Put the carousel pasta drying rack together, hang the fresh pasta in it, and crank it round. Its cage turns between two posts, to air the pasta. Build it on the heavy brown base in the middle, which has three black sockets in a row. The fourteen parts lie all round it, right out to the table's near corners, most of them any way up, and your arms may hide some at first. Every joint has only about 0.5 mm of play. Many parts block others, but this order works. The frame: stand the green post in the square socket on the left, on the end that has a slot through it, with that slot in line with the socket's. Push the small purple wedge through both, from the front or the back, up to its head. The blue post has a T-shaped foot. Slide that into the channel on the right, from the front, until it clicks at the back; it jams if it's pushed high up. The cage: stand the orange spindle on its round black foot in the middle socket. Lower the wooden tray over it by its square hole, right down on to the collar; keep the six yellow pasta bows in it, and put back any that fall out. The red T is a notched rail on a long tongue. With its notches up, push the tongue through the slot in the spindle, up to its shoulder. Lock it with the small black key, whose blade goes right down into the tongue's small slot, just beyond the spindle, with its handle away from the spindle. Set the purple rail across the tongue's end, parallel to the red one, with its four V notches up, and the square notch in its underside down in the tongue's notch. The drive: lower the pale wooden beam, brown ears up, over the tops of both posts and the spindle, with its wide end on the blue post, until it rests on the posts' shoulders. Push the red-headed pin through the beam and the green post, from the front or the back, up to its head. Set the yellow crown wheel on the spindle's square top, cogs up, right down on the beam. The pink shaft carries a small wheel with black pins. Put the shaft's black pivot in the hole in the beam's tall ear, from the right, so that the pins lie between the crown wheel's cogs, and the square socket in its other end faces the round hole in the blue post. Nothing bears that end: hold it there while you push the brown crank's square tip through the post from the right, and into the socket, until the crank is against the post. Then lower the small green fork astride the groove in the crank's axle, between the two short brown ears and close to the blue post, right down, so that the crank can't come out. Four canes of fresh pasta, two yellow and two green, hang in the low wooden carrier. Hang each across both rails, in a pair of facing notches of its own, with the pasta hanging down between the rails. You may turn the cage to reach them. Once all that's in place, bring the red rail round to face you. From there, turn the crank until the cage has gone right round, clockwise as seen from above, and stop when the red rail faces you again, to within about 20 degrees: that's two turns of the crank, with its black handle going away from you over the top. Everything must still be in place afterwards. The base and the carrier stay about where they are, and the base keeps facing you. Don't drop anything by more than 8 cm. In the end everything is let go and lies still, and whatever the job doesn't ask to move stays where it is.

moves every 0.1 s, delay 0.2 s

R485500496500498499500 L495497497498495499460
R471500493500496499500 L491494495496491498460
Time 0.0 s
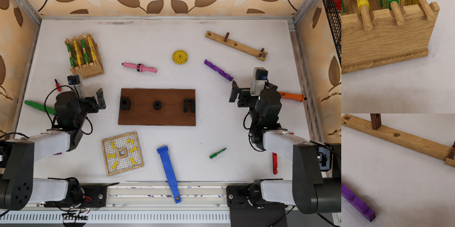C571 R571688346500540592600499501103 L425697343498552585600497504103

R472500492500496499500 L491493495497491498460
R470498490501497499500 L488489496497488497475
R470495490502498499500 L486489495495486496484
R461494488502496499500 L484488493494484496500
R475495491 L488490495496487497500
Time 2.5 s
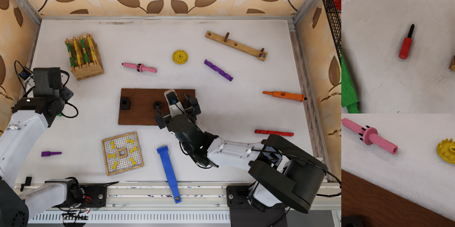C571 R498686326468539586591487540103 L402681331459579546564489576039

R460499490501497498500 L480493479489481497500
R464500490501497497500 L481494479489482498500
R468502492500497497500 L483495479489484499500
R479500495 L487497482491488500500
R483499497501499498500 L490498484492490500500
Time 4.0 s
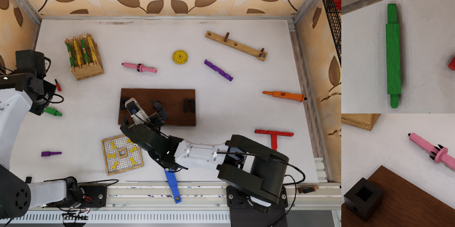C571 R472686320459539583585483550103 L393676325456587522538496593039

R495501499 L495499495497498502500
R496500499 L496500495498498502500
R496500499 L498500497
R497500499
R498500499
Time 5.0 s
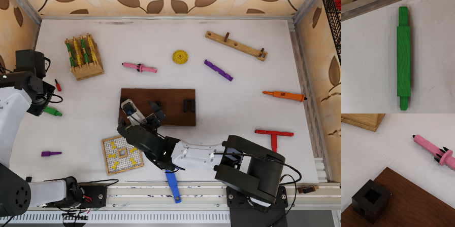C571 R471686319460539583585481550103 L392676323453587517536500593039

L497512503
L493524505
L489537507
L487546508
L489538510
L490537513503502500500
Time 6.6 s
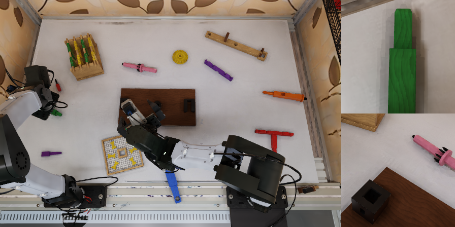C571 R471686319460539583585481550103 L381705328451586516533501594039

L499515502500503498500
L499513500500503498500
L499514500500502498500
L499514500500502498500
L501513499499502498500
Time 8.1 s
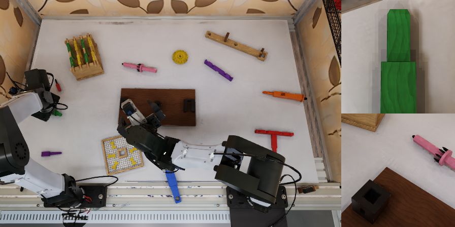C571 R471686319460539583585481550103 L379710330452586518535500594039

hold
L501501499
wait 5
L501501499499500499461
L501501499499500499461
L501501500499500499481
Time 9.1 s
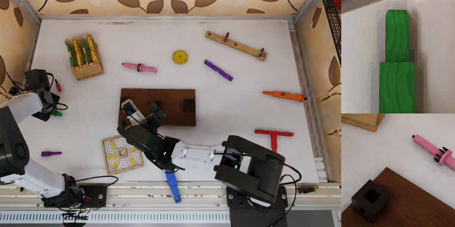C571 R471686319460539583585481550103 L379710329452586518535500594019

L501501500499500499481
L501501500499500499481
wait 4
L501491500
L502482500
L510470500499500496490
L517460501499499493490
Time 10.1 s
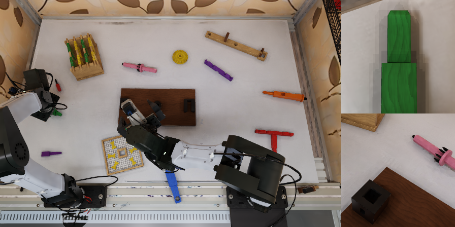C571 R471686319460539583585481550103 L379710329454587517535500594020

L527453501499497487490
L535452502499496483490
L543457497497495479490
L547463492495495477490
L548466490494495476490
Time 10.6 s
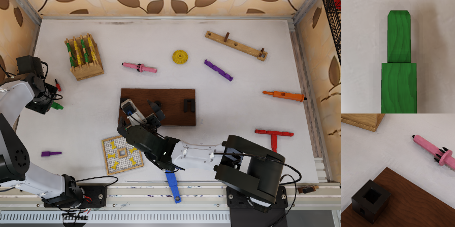C571 R471686319460539583585481550103 L389697332472595515533495594020

L547468490494495476490
L535476492495496483490
L535479492494496483490
L538481492494496481490
L530484495495497485490
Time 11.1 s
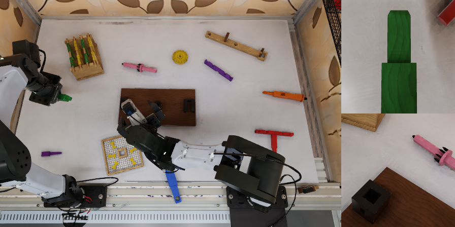C571 R471686319460539583585481550103 L405687331501600509526492596020

L534483496495497483490
L538483496494497481490
L530486497495497486490
L534486497495497484490
L538485496495496481490
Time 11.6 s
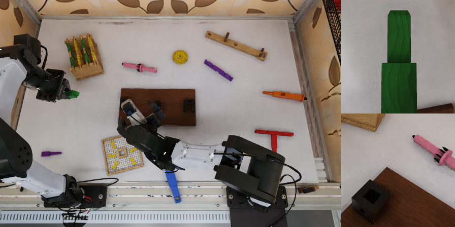C571 R471686319460539583585481550103 L418681331524597504520491598020

L544483497494496477490
L548483498494496475490
L549483498494496474490
L550484499494496474490
L551485499494495473490
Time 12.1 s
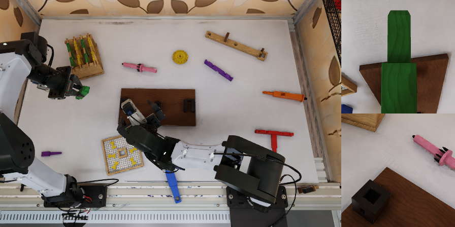C571 R471686319460539583585481550103 L432677331550587500513493599020

L551487499493495473490
L549491499493495473490
L544494500494496475490
L535495502496496480490
L529496503498497483490
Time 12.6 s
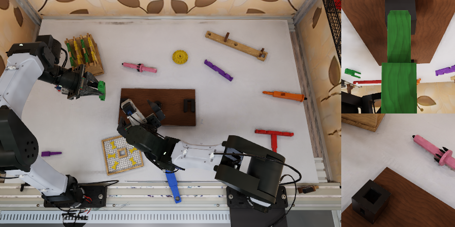C571 R471686319460539583585481550103 L450674330575566496507498600020

L524497504499497486490
L521499503499498488490
L515499502500498492490
L511502502500499494490
L508505501501499496490
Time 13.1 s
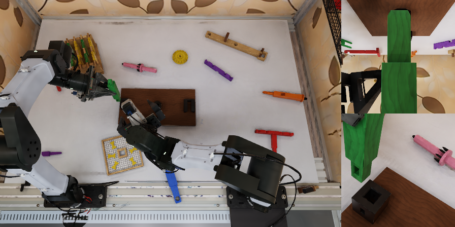C571 R471686319460539583585481550103 L458674331585553497503500600020

L507507501501500497490
L506507500
L505507500
L504508499
L504507499
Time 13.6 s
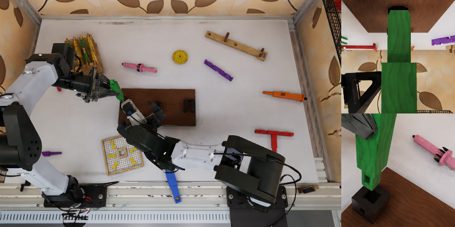C571 R471686319460539583585481550103 L459676332586550499502500600020

L504504499
L504502499
L504501498
L504501498
L504501498
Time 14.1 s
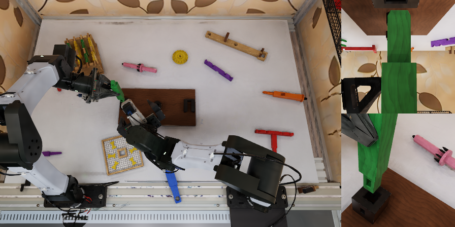C571 R471686319460539583585481550103 L459677332586550499502500600020

L503500498
L502500499
hold
hold
hold
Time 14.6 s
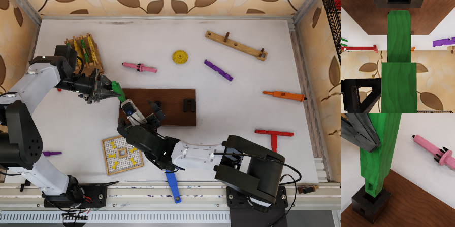C571 R471686319460539583585481550103 L460678331587550498502500600020

hold
L500501499
L501503499500500502490
L501504500
L501503500500500503490
L499503501
L498503501
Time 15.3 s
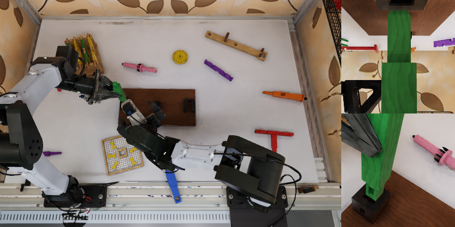C571 R471686319460539583584481550103 L461678331587550498502500600020

L497503501
L497504500
L497504500
L498504500
L498503501
L499502501
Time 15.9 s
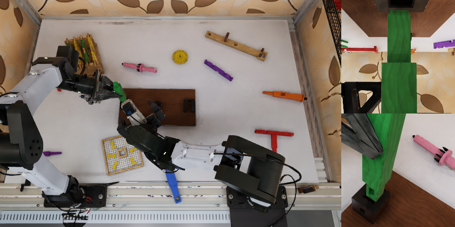C571 R471686319460539583584481550103 L461679331586551498502501600020

hold
hold
L499502500
L499502500
L499504500
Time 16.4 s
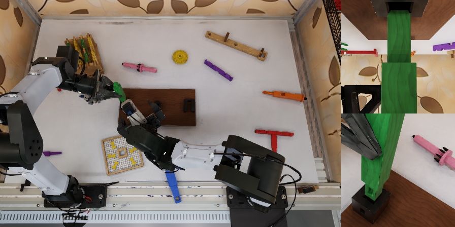C571 R471686319460539583584481550103 L461679331586552498502500600020

L499505500
L500505500
L500505501
L500505501
L499505501
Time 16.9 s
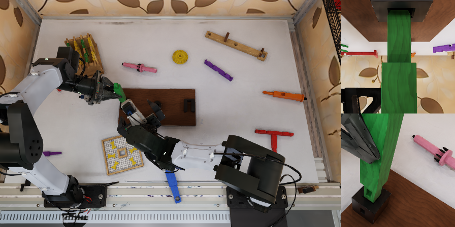C571 R471686319460539583584481550103 L461681331585552498502500600020

L499505500
L499504500
L499503501
L499503501
L500503501
